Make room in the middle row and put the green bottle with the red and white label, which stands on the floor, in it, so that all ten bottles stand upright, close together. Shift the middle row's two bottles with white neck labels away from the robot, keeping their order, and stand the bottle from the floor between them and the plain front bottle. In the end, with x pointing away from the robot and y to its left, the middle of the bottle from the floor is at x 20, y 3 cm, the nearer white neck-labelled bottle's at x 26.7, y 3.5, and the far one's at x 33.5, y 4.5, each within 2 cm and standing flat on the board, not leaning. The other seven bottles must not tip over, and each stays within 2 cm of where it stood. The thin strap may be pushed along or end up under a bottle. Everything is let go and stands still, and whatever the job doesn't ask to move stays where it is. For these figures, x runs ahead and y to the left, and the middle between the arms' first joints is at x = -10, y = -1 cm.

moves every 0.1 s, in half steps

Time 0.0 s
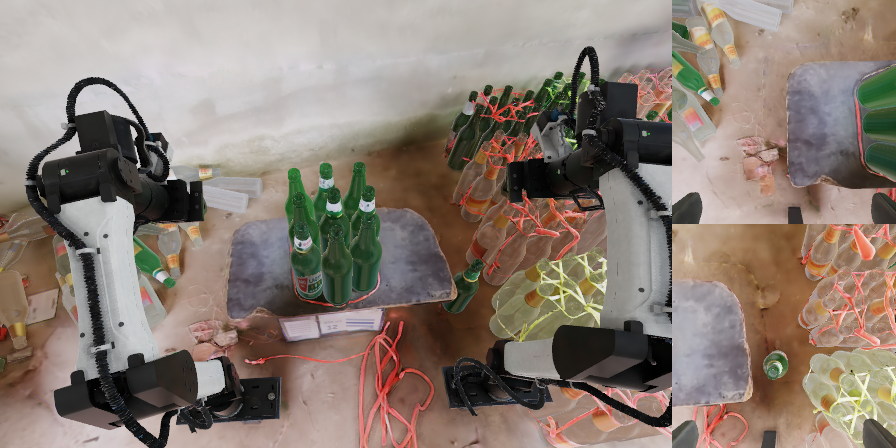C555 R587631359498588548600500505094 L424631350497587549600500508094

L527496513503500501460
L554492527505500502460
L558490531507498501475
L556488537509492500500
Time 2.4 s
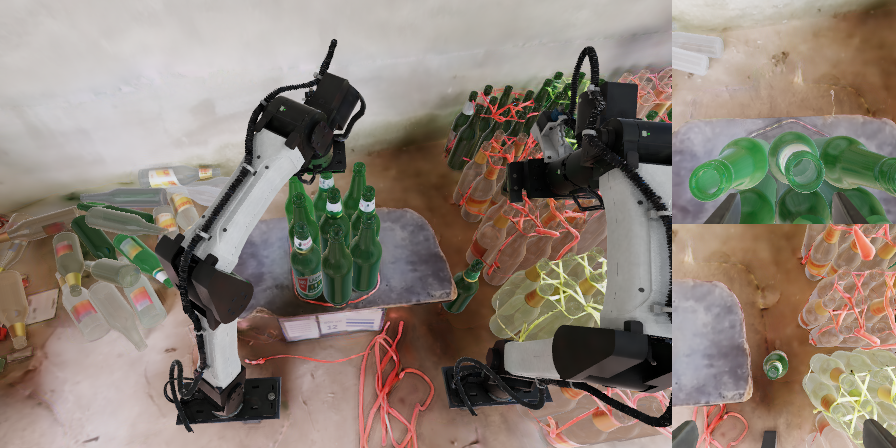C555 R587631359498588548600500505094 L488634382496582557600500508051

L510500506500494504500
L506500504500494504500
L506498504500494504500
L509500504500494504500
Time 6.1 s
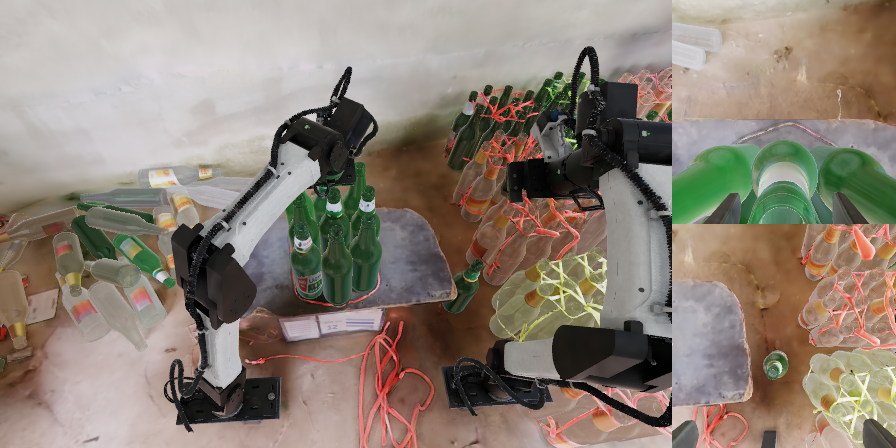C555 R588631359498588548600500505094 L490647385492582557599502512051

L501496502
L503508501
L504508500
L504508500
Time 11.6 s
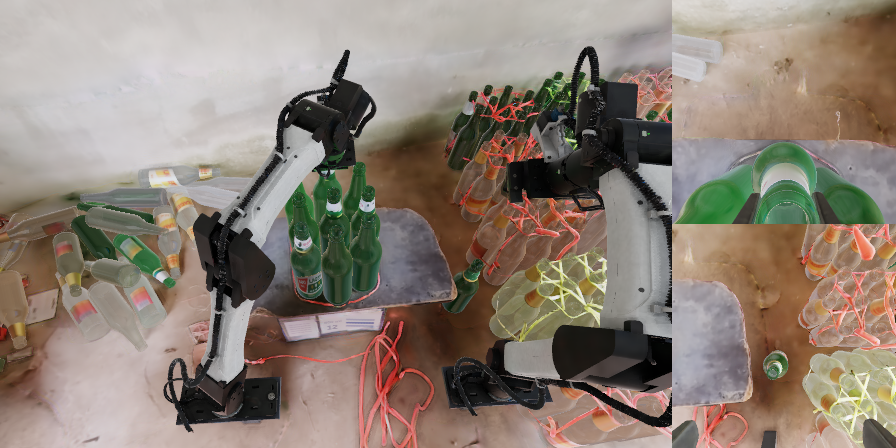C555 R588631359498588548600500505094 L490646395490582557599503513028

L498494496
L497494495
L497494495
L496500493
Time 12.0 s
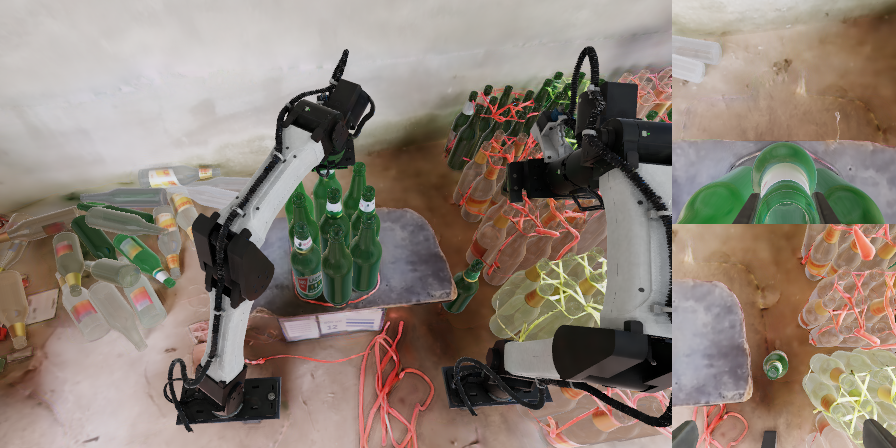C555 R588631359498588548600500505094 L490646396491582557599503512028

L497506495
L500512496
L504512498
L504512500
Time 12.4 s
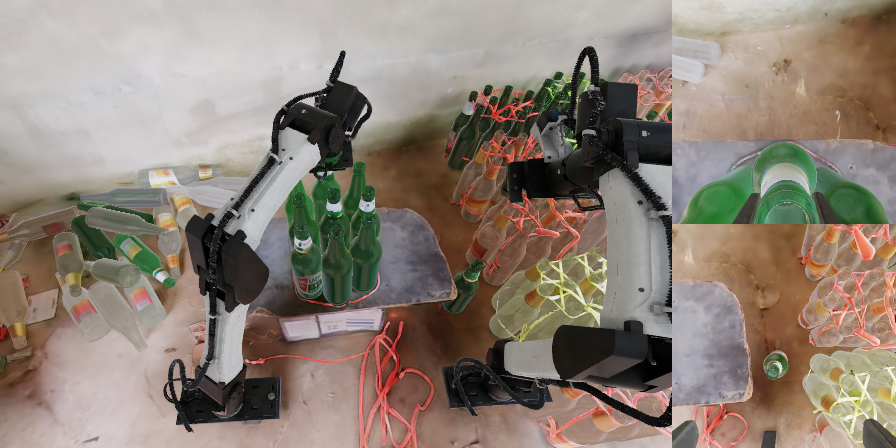C555 R588631359498588548600500505094 L490646395492581558599502511028

L504512500
L504512500
L504512500
L505512502
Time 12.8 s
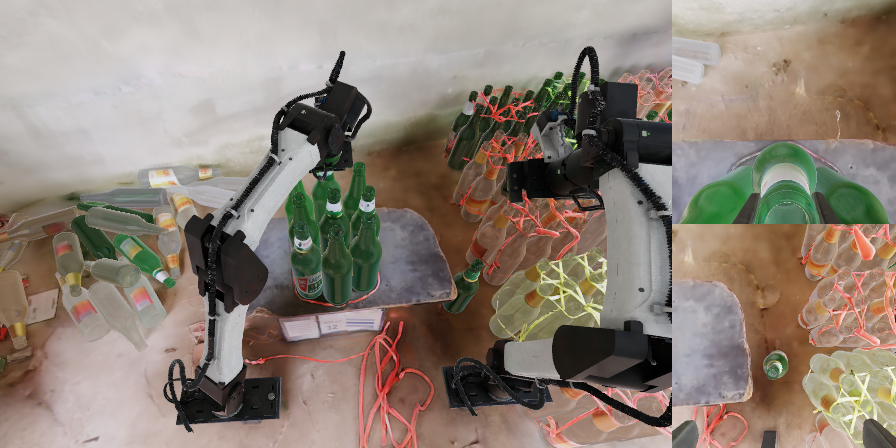C555 R588631359498588548600500505094 L490646395492581558599502511028

L505512502
L505512502
L504512500
L503510501
L503510501
L504510500
L503510501
L503510501
L503510501
L503510501
L503510501
R500500500500500500461 L503510501497500499523
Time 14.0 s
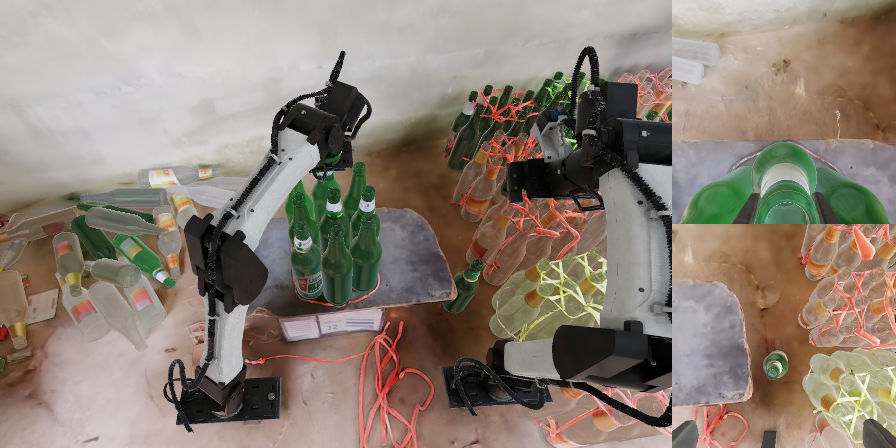C555 R588631359498588548600500505085 L490646395492581558599502510029

R500500500500500500461 L503510501497500499523
R500500500500500500479 L503508501498500501521
L495510494496498504500
L491510491494498505500
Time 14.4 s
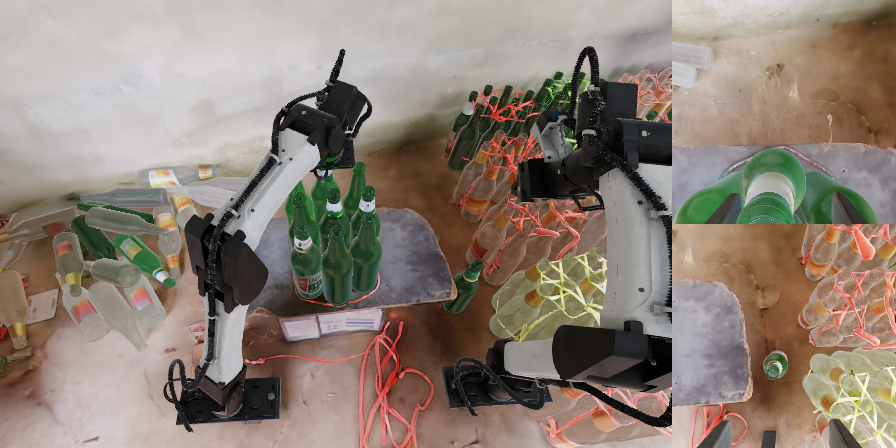C555 R588631359498588548600500505055 L491646396495580559600499510050

L491510491494498505500
R497530499503502501500 L492490475496498504500
R496560496506502499500 L496468460498498505500
R496558496507502501500 L496460462
R496550500515504499500 L498440452504502503500
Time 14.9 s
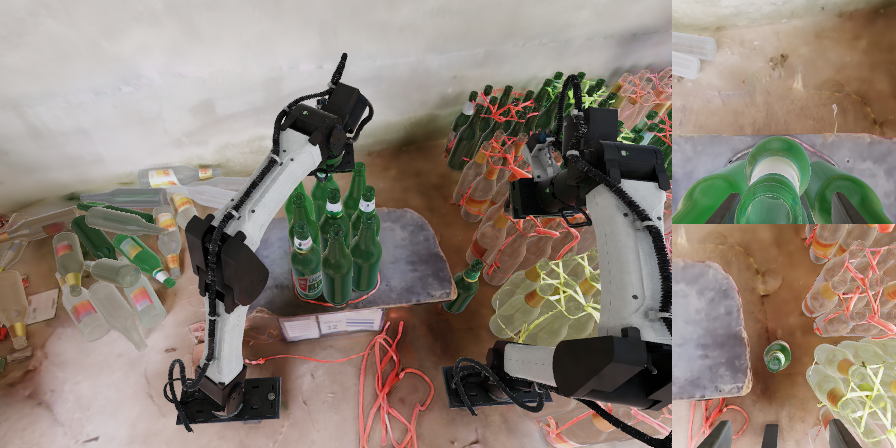C555 R587642357497590544600501504055 L491646393494583556600501510050

R495544512524506499500 L500424446505504502500
R493556508522506500500 L496418442507506501500
R494562510522506500500 L496422437504512500500
R495560516526506498500 L492432435503518501500
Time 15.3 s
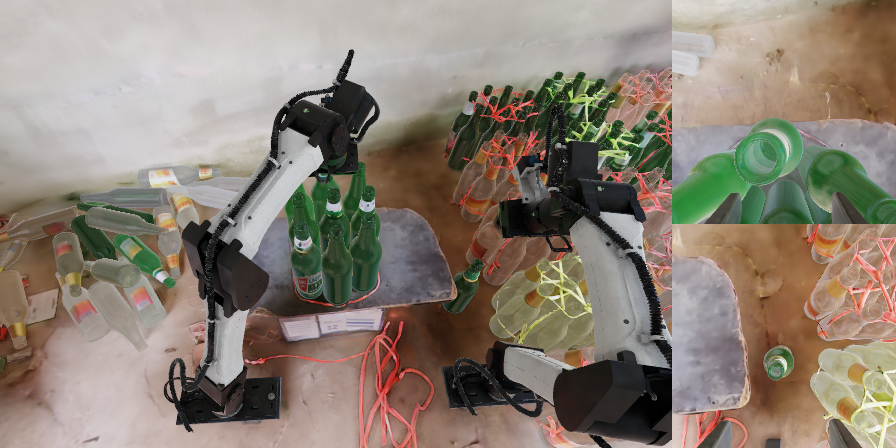C555 R586654355498588548600501503055 L493641387495583556600502506050

R496558515526506498500 L493444436500520500500
R496556518526508498500 L497458436496526500500
R496556520526508498500 L503474434492530502500
R496554520526508498500 L504484437490532503500
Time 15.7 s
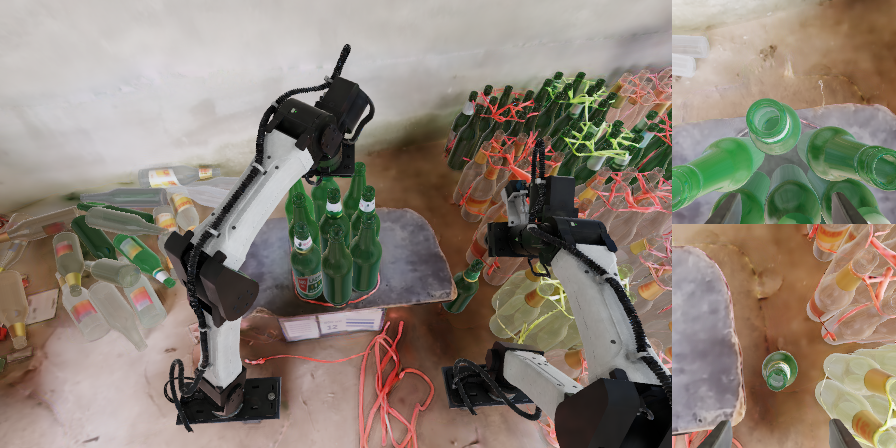C555 R584668353499585552600500502055 L492637381500584554600501497050

R497556517526508498500 L508484436490532503500
R498552519526508498500 L508480436489532501500
R496548520526508498500 L507478438491532500500
R500526522522506500500 L503480447494526501500
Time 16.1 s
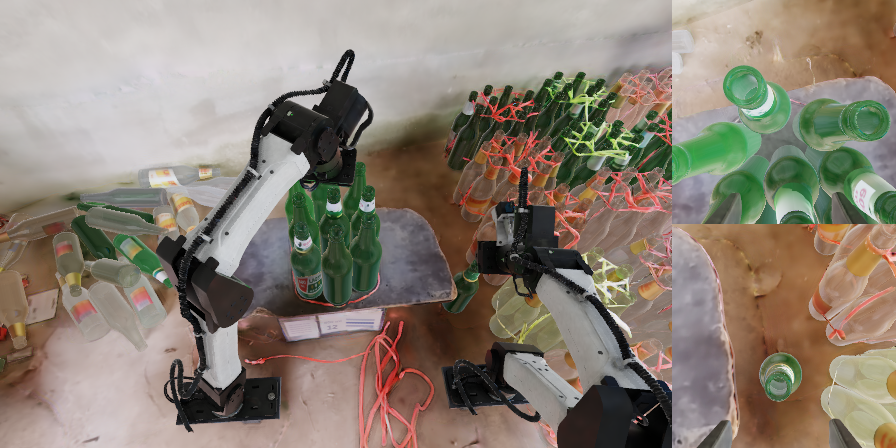C555 R583681352500583555600500500055 L494637375506587550599501486050

R501516524522506500500 L500480451494522501500
R501510524522506500500 L502480454496520500500
R500516518520506499500 L502480454496520500500
R500514513518504500500 L501480457498518501500
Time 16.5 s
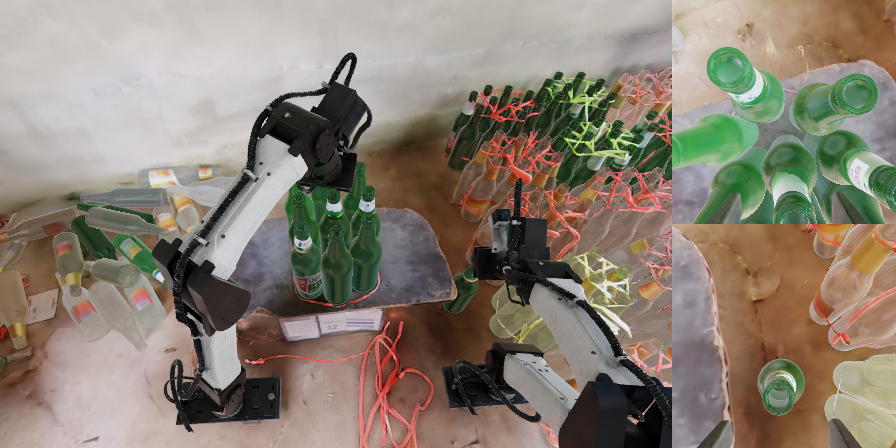C555 R583687353501581559600500499055 L495637372509588546598501479050

R500506513518504500500 L498478461498516501500
R501502515516504501500 L497480463498516501500
R500502513515504499500 L498480465498514501500
R500504513513504500500 L498478465499514498500
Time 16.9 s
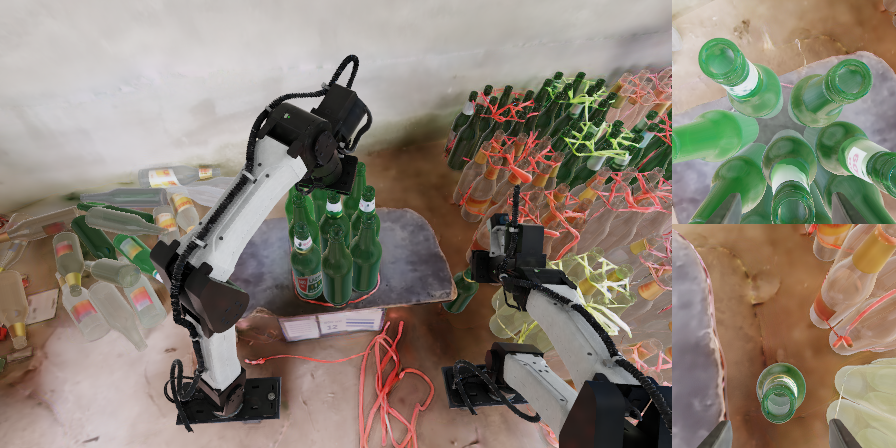C555 R583689353501579561600500498055 L495638371509589545597502476050

R498506510512504501500 L497478463499514498500
R498502510512504501500 L496478466499512498500
R499498512511504499500 L496478469500510500500
R501494511509504500500 L497480472500510500500
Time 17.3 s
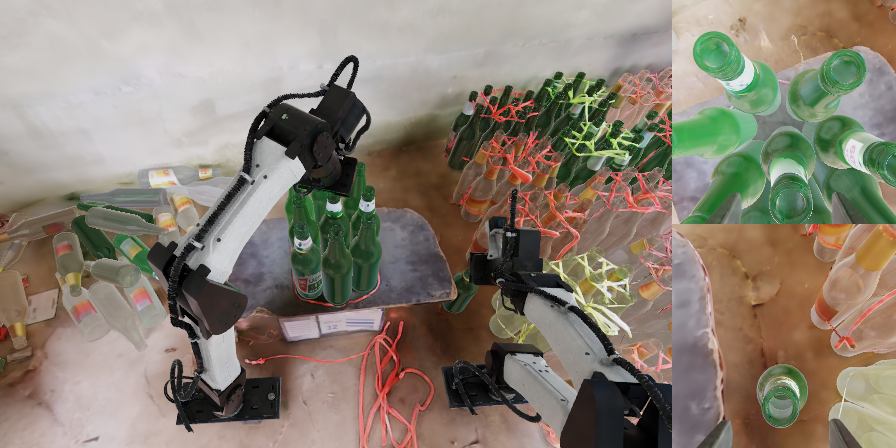C555 R583691353502578563600500498055 L495637369510589544596502474050

R502492508509504500500 L498480474502508499500
R502494508507504501500 L498478474502508499500
R501494506507504501500 L496478475502508499500
R501494506506502499500 L496480479502506499500
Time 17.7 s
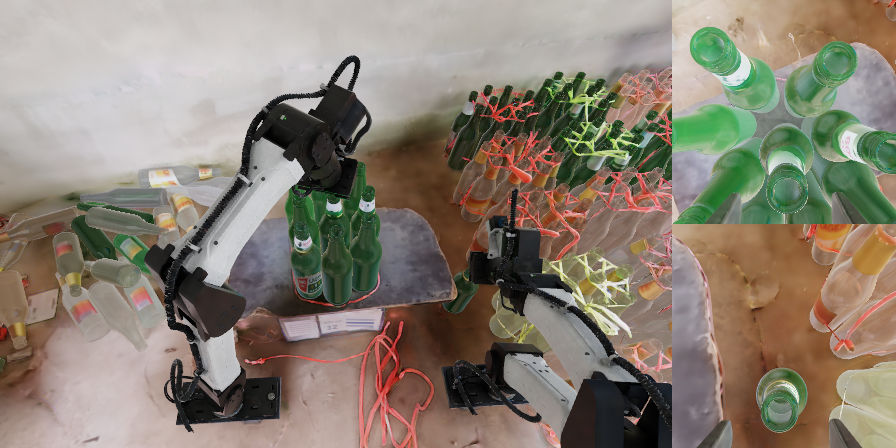C555 R583691354502577564600500497055 L495636367511589544596502471050

R500496504 L496486487
R499496503 L499496494
hold
hold
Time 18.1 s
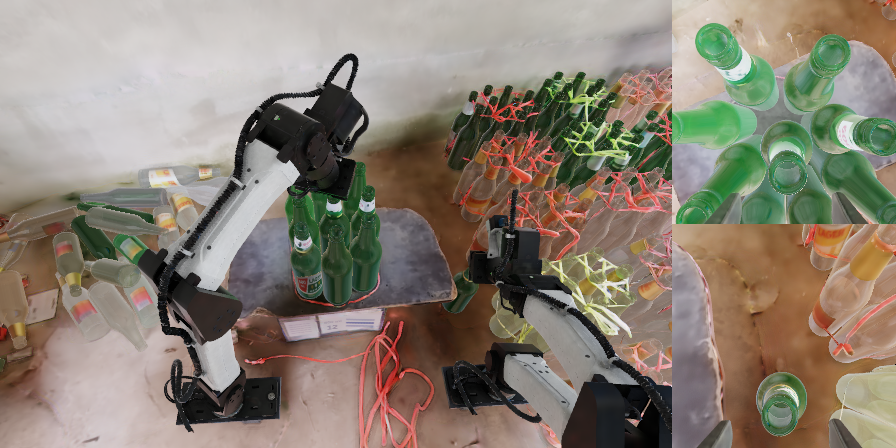C555 R583690354503575566600500496055 L494634366512589544595502470050

hold
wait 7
R499518503 L503520505
R501534506 L504536507
R500542509 L505542511
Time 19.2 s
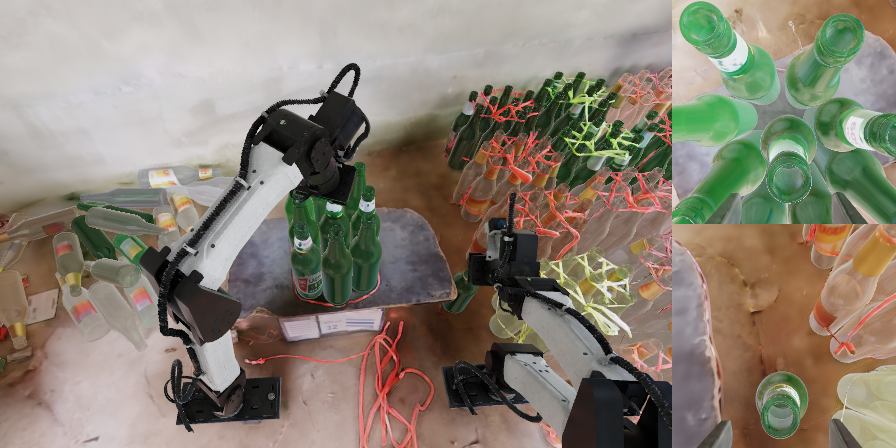C555 R583693354503576565600499496055 L494640365509591541595504470050

R500538513 L507526514506500495500
R501524515 L509506518511500490500
R500514518507500501500 L508496516513500489500
R501512515 L506494517511500490500
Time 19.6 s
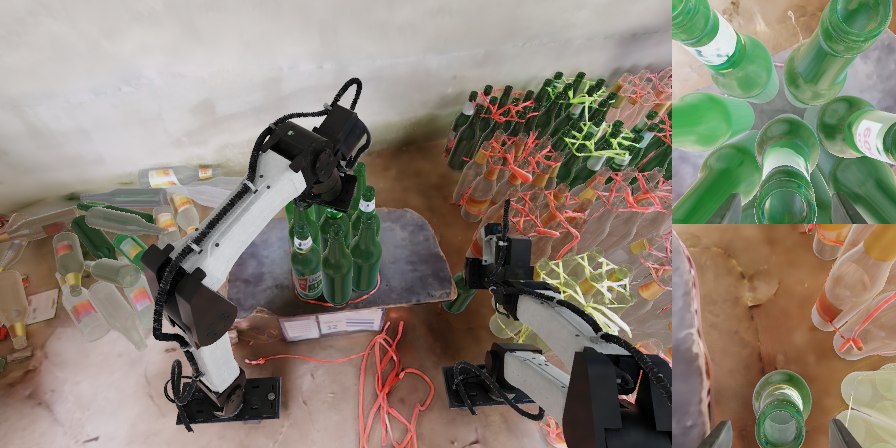C555 R583698355503576565600499496055 L495645366510591540595503470050

R500514513 L505498515510500493500
R499516512 L505500515508500494500
R501518511 L504502513508500494500
R500514509 L504496512508500494500
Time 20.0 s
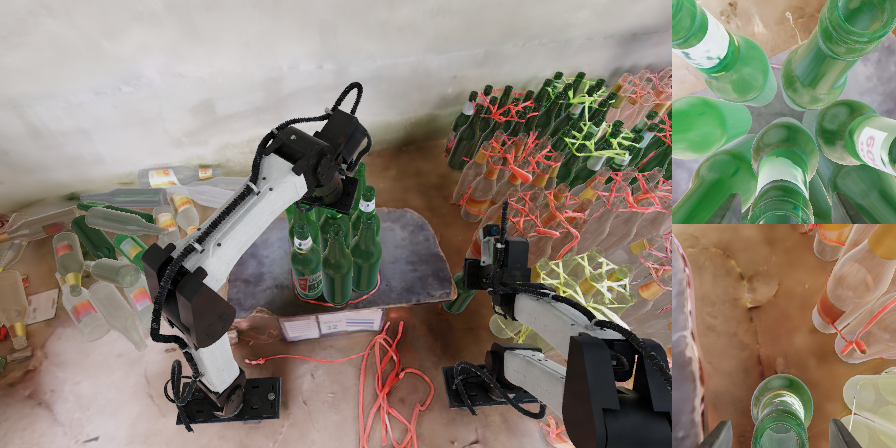C555 R583701356503576565600499496055 L495648367510591541595503470050

R499508507 L503490510508500494500
R499502507 L503484510508500494500
R500502504 L500484509508500494500
R499504503 L499484507509500496500
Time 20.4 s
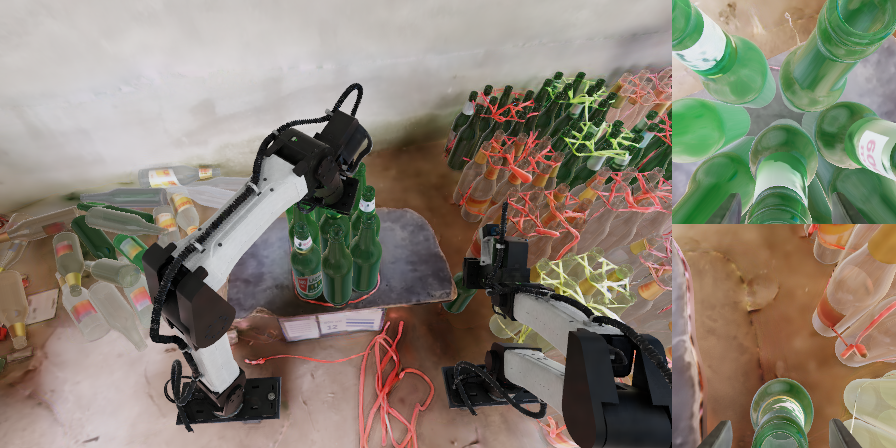C555 R583701356503575566600499496055 L496648367511590541595502469050

R500506500 L499484507507500496500
R500504500 L499486507507500496500
L501492506
L500496504
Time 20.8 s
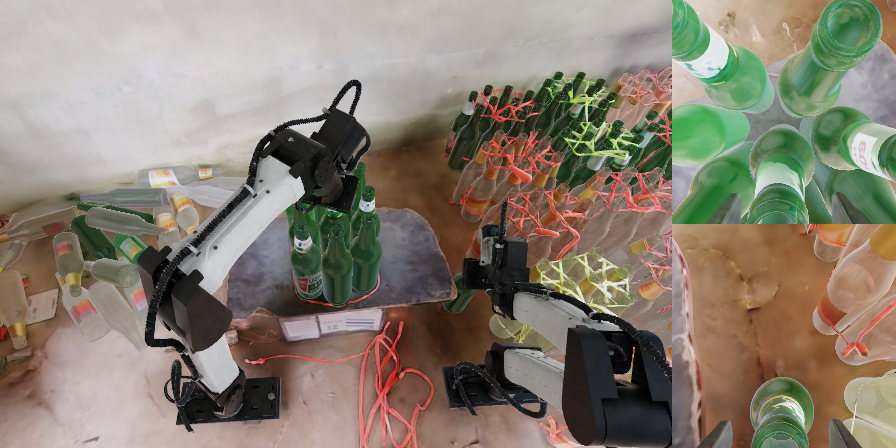C555 R583702356503575566600500496055 L496646367513589544595501469050

hold
L496502502
L498502501
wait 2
R499498503500500500460 L498502501498498501460
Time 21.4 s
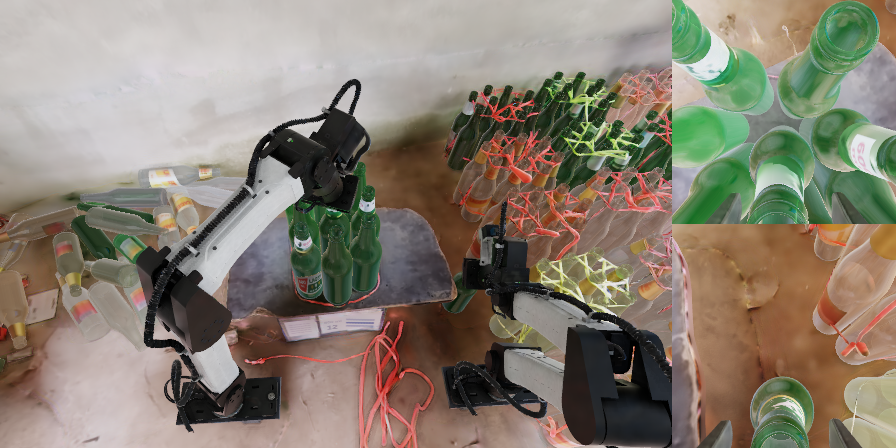C555 R583702356503575566600500496046 L496646368513589544595501469041

R499498503500500500460 L498502501498500501460
R501498502500500500463 L500502500498500501469
R501498502500500500472 L499502498498500501473
R501498502500500500472 L500502500498500501473
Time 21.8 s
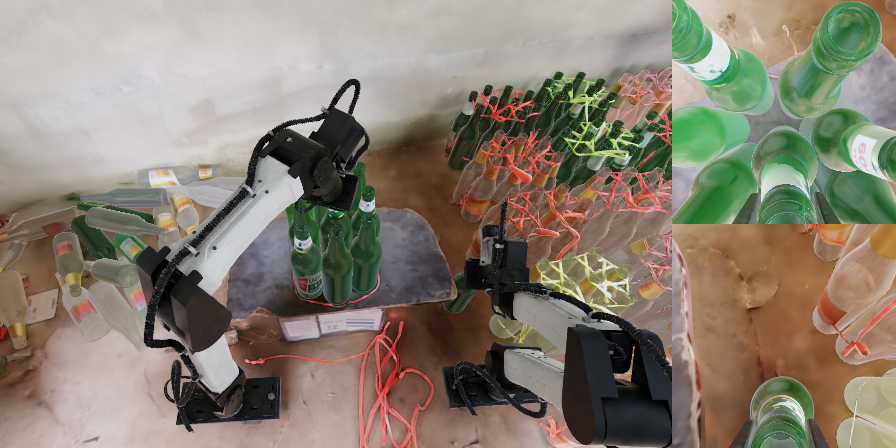C555 R583702356503576565600500496028 L496646368513589544595501469028

R499498503500500500472 L500502500498500501473
R502472517508500498490 L502486513
R506446530515500499490 L505472524
R506444530515500499490 L505472524
R509416531517500498490 L507462532
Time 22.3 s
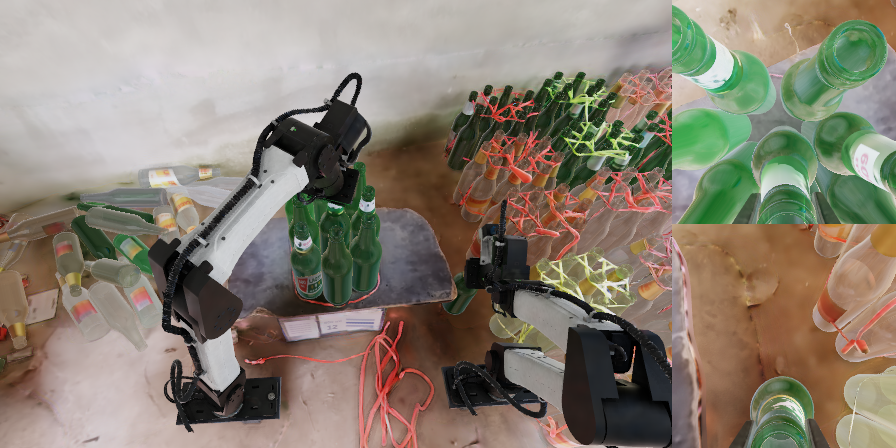C555 R583701356503577564600500496028 L496645370511590541595502470028

R515390530519500497490 L509454531507500496490
R513392531521500498490 L509458527507500496490
R513384530521498498490 L508470521507500496490
R510386520516496496490 L503482510
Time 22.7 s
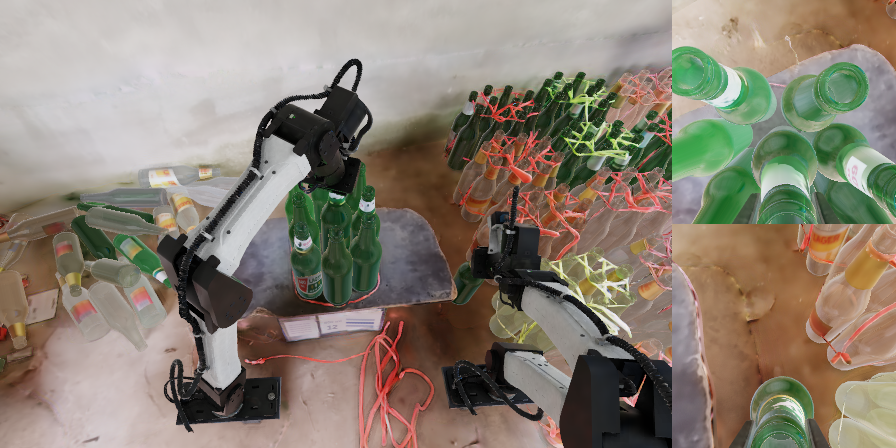C555 R585690358504575566600500494028 L497641372512590542595501470028

R510382511512496496490 L502488508
R508370512514496497490 L505486511505502497490
R504366512516494496490 L507484514509500496490
R500370509514494497490 L509484513509500496490
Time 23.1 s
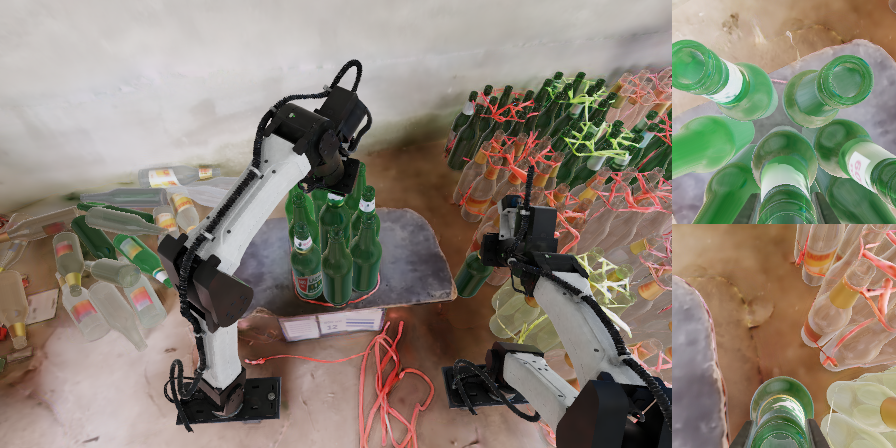C555 R586676359504575566600500494028 L496642372511591541595502469028

R500370504514494497490 L508486512507500496490
R500370500514496497490 L506486513507500496490
R500372500514496497490 L506490513505500497490
R500372500514496497490 L504496507
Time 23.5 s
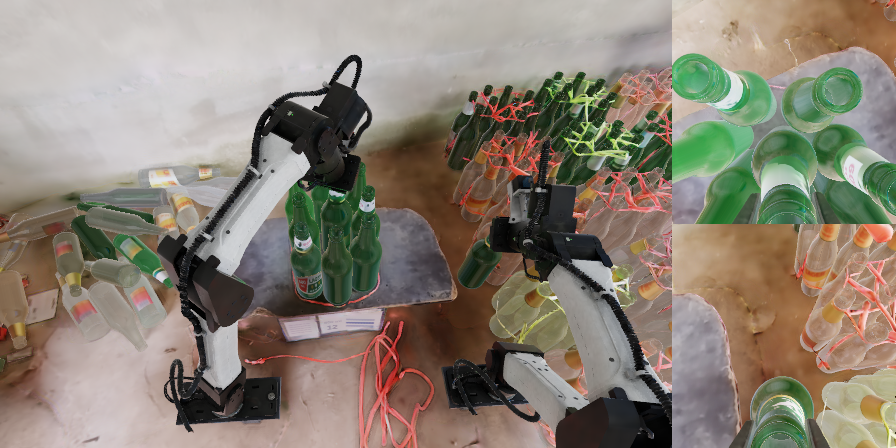C555 R586664359503575566600500495028 L497640373513590543595501469028

R500372500514496497490 L503500505
R500378500513496498490 L502502504
R498382501510496497490
R498388501510496497490
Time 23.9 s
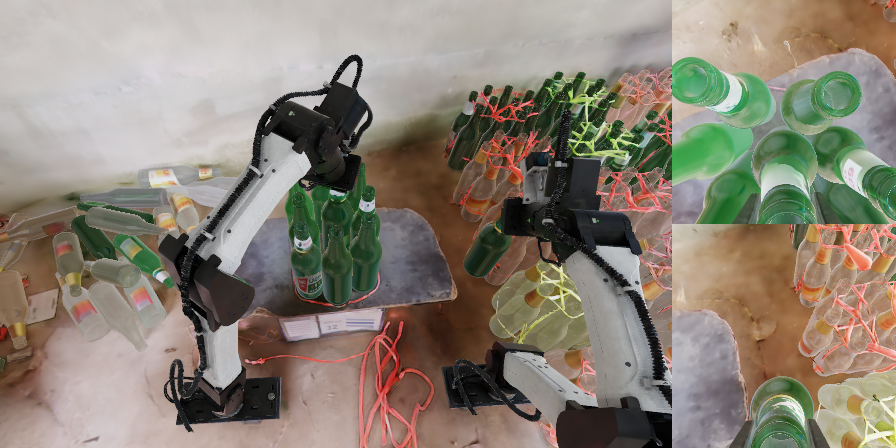C555 R586646358503574567600500495028 L497640374513589543595501469028

R497394499510498497490
R497414499512498496490
R496424500512498496490
R496432502512498496490
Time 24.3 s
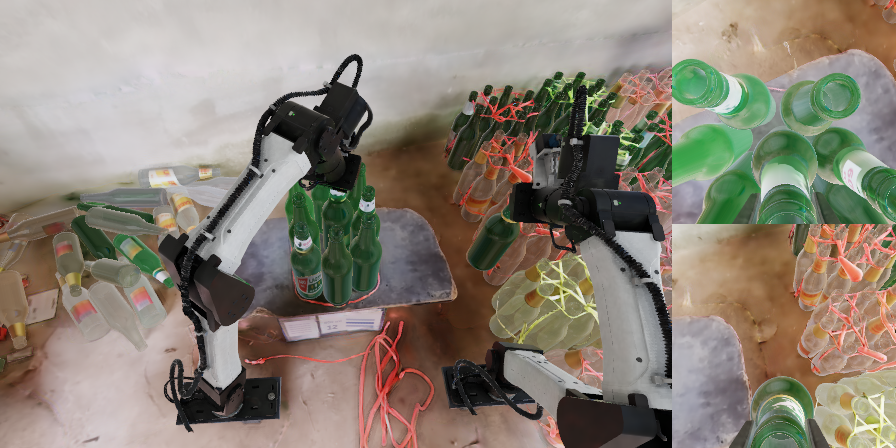C555 R585637358503575566600500495028 L497640374513589543595501469028

R496432504513498498490
R496432506514498497490
R496436506517498498490
R496440506515498499490
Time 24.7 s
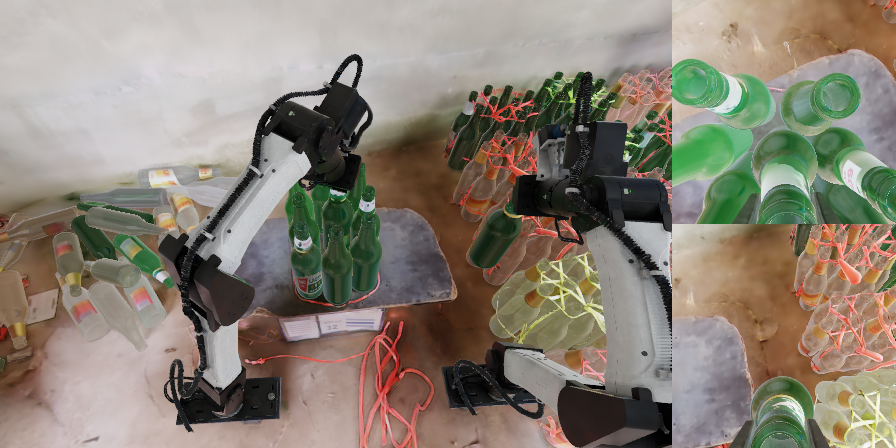C555 R585633358503576565600500496028 L497640374513589543595501469028

R495442507514498497490
R495442507514500497490
R495442507517500498490
R498448505517500498490
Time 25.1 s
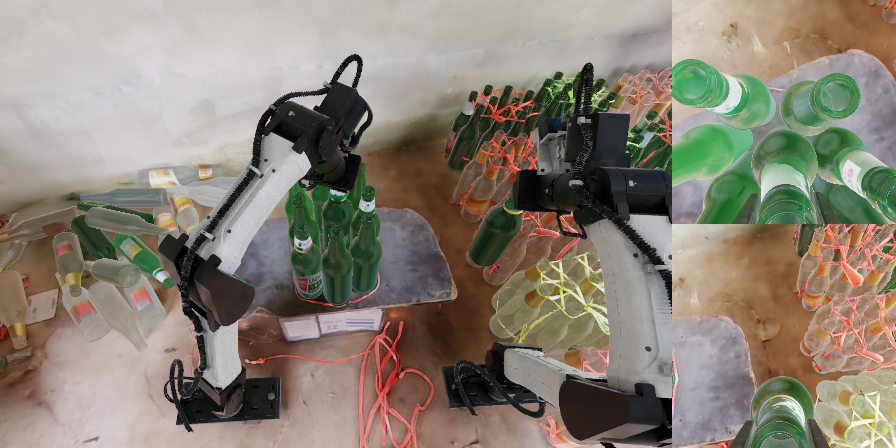C555 R584630358502576565600501497028 L497640374513589543595501469028

R503454505517502498490
R504458507516502496490
R504458507516502496490
R502456508519502497490
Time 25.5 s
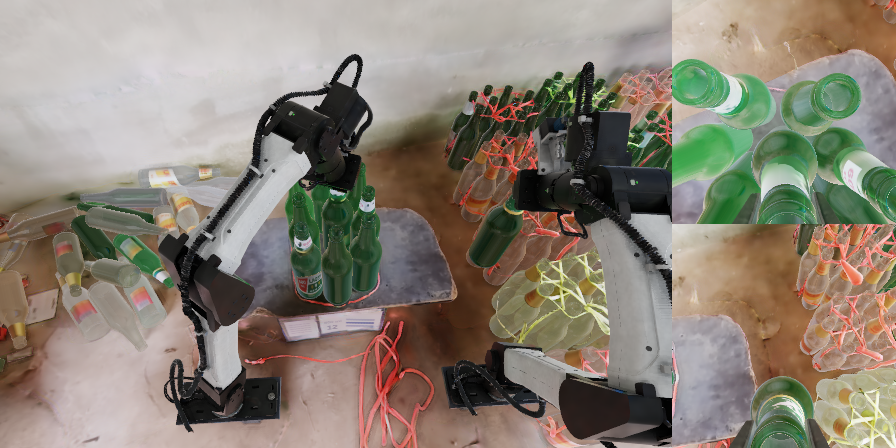C555 R584630358502576564600500496028 L497640374513589543595501469028

R502456508519500497490
R502460508517500498490
R502466508514500497490
R501474506513500498490
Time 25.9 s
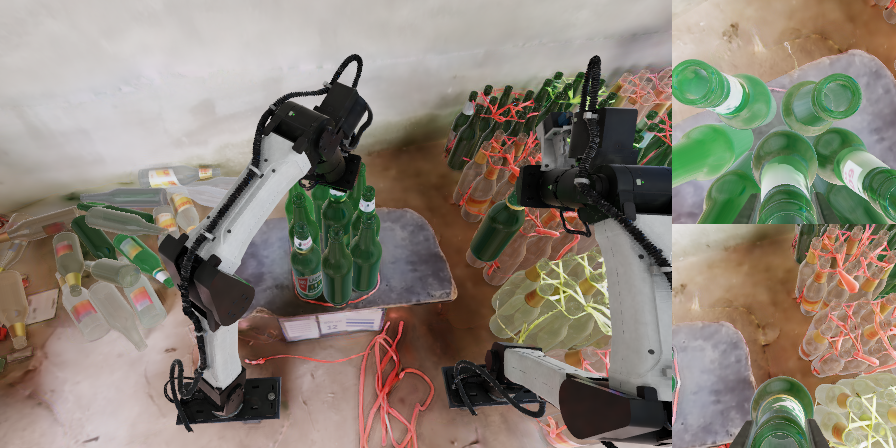C555 R584627358502574567600500496028 L497640374513589543595501469028

R501480506511500499490
R500486504508500498490
R499492503506500499490
R501496502
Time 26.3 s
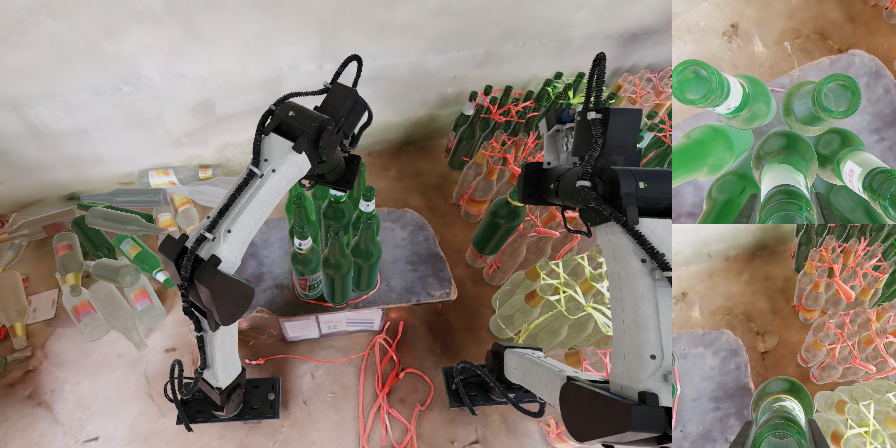C555 R584624359503571570600500496028 L497640374513589543595501469028

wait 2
R501506502
R500506500
R500506500
R500506500
R500506500
R500506500
R500506500
R490482507503496501490 L487504509
R480458514509492500490 L475508517
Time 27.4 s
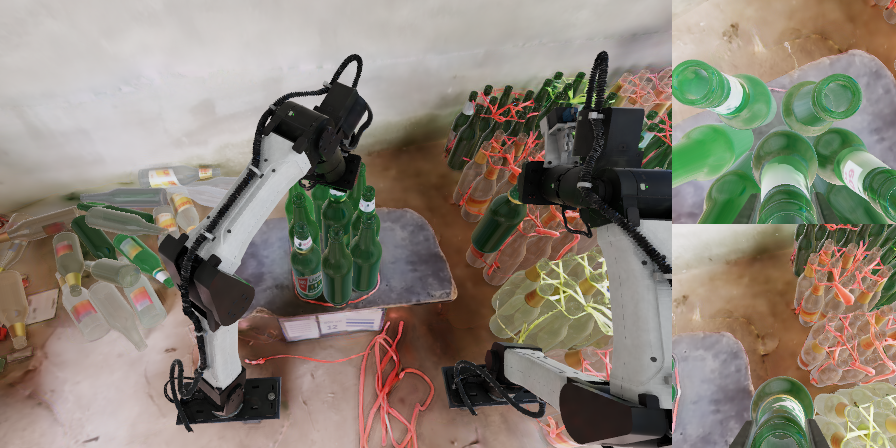C555 R584623359503570571600499497028 L497640374513589543595501469028

R470430524514490502490 L470512521
R463410530519488502490 L471516519
R466416526516490501490 L479514513
R469424522514490502490 L489512505500504496490
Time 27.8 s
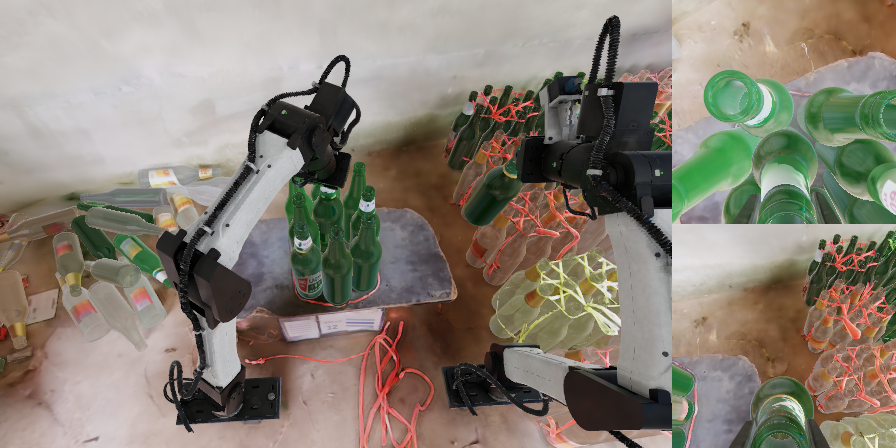C555 R578610364497561579600500504028 L492643378510590543596503471028

R469428522512490501490 L494510501501506493490
R470432521510490502490 L496506497501506493490
R467428523512490501490 L496490496504504494490
R468428521513490503490 L497488495504502494490
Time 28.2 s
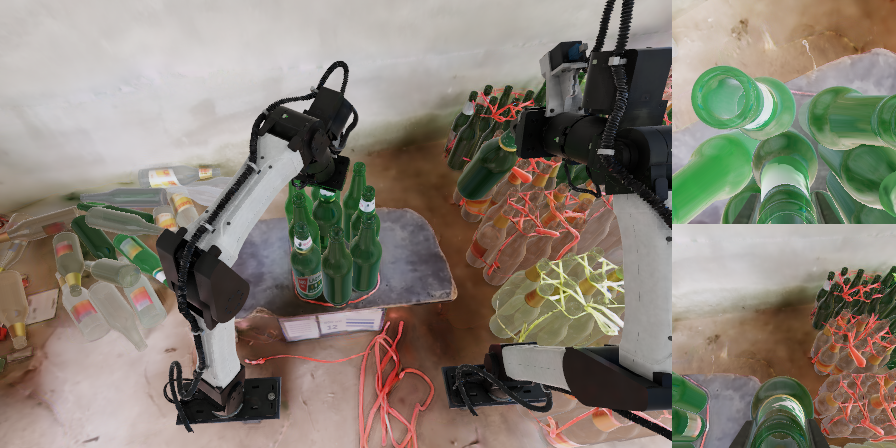C555 R573598368492554584600500509028 L492646379510590542595503470028

R468432521511490504490 L497486495504502494490
R479452515507492501490 L497486495504502494490
R479462513505492502490 L497488495502502495490
R481470512503492501490 L497488495502502495490
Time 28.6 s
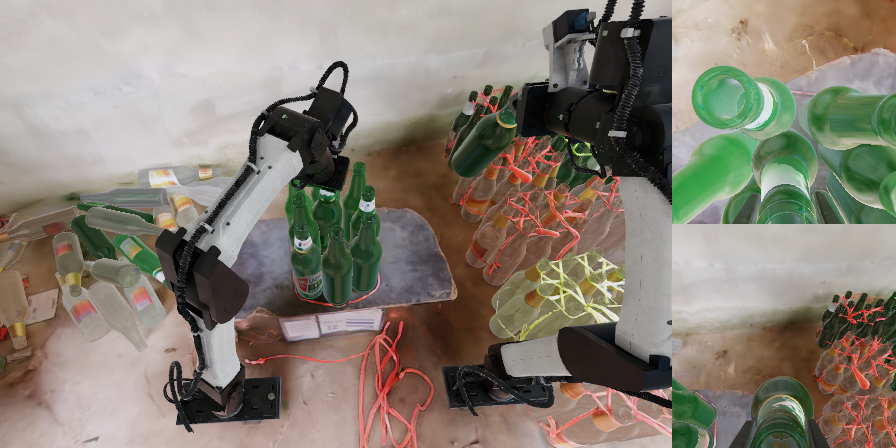C555 R571590370490549587599500512028 L492646379510590542595503470028

R479470513503492501490 L497488495502502495490
R479470513505492502490 L497488495
R480474510505492502490 L500488496
R482480509503494501490 L500488496
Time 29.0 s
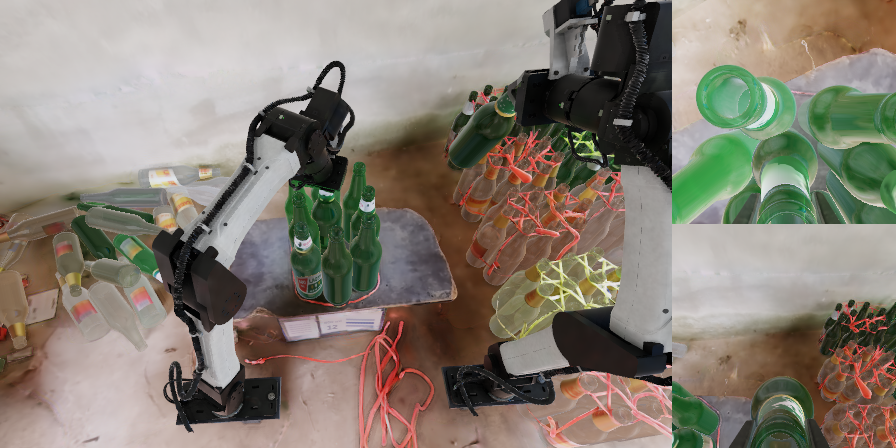C555 R569585371488547588599500514028 L491646379512590542595502470028

R484482508503494501490 L500488496
R487488509 L501488497
R490496507 L501492497
R492498506 L501502497
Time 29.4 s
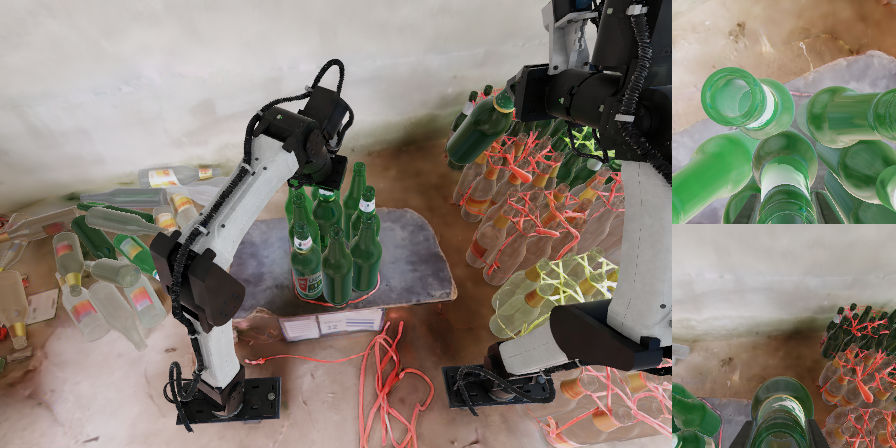C555 R568583372487546588599500515028 L491645378513589543595501469028

R492496506 L499508498
R492496506 L499516498
R492496506 L502516499
R494496505 L503512501
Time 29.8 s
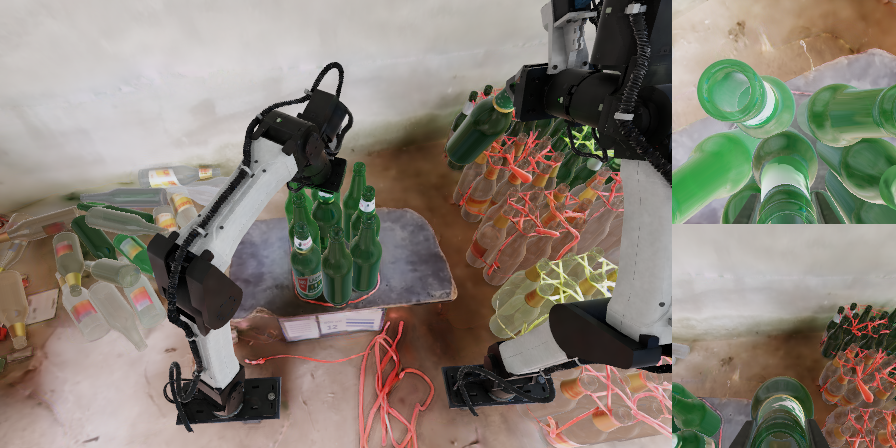C555 R568584372487546588599500515028 L491646378513589543595501469028

R493496504 L504508503
R494496501 L503506501
R496496500 L502508499
R498496501 L502508499
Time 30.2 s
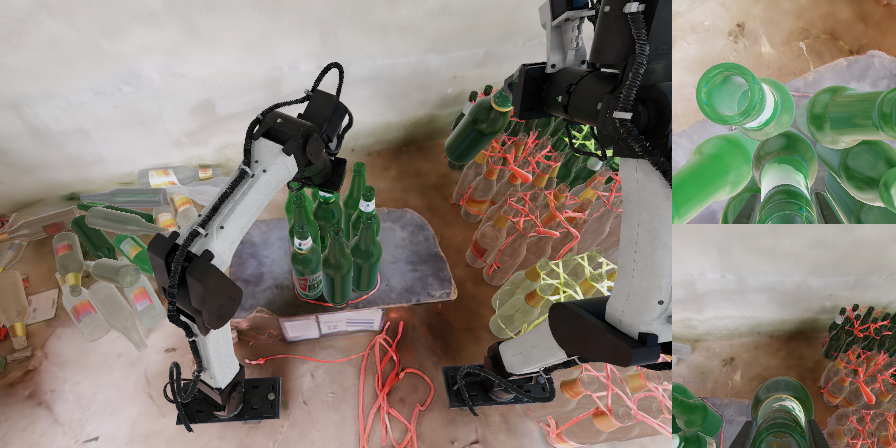C555 R567583372486546588599500516028 L491646378513589544595501469028

L502506499
L502506499
L500506500
L500506500
L500506500
L500506500
L500506500
L500504500
L500504500
L500506500
L500504500498500501523
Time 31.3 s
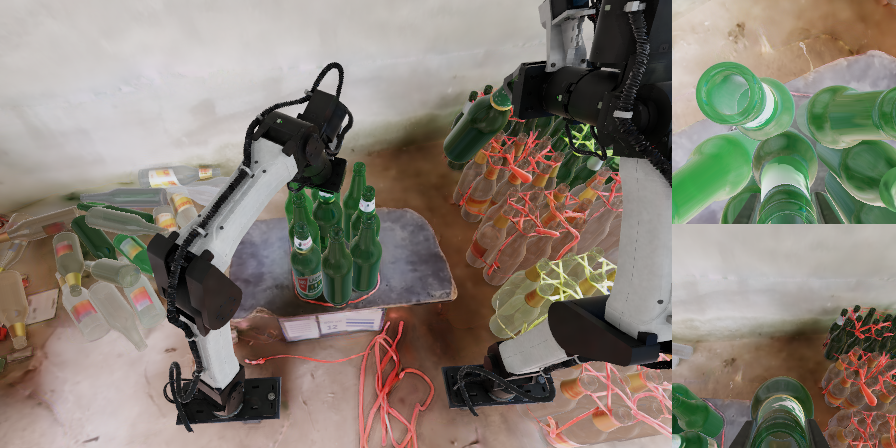C555 R567583372485546588599500517028 L491646378513589544595501469029

L500504500500500500523
L500504500498500501520
L496510493
L495512489493500504500
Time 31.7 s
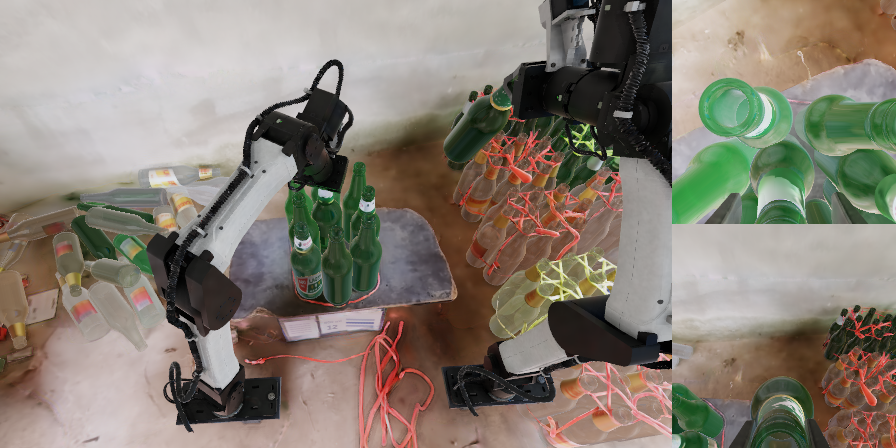C555 R567583372485546588599500517028 L492645380515588546595500469050

L495512489493500504500
R471492492503490501490 L491486478496498502500
R443482484507478501490 L487462466499496503500
R445480483507478501490 L487458466
R436474479510474502490 L477436462506494499500
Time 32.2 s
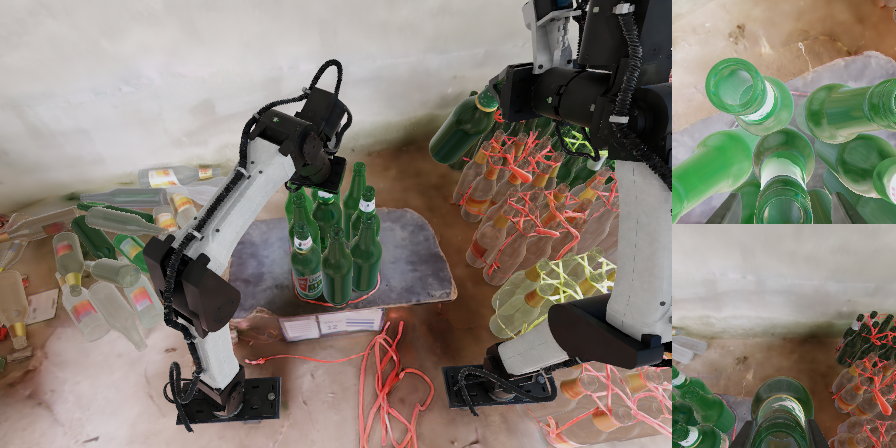C555 R560582371477545586597501526028 L491643377514588545595500469050

R434470475511474504490 L470426457508494498500
R423470471513470503490 L462422454508492498500
R417472468511468504490 L445434453511492499500
R418472465511466504490 L428454453509494500500
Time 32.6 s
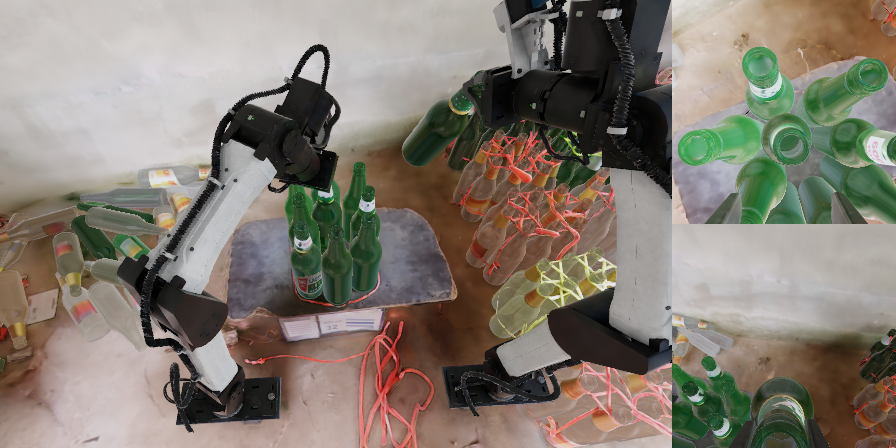C555 R548580366463542582591501541028 L486632370516585549595499470050

R421470463512468505490 L420474455505494502500
R422476461511466504490 L413488461504496503500
R422480456509466504490 L421496463504500503500
R424480455509466504490 L427502465
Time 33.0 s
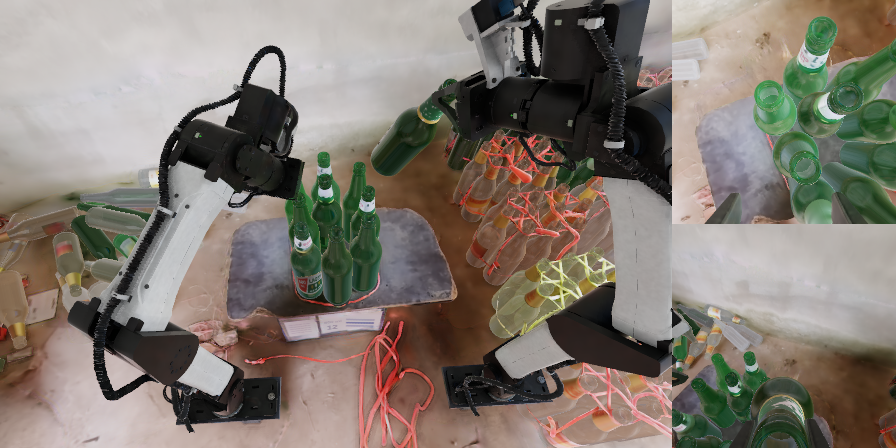C555 R535579360448541575582501557028 L471629363513584553597501475050

R424480451509466504490 L432494467504506500500
R426480445507466505490 L437490469506508499500
R427480443507466505490 L438492466505510497500
R449480461507476505490 L462496479504510498500
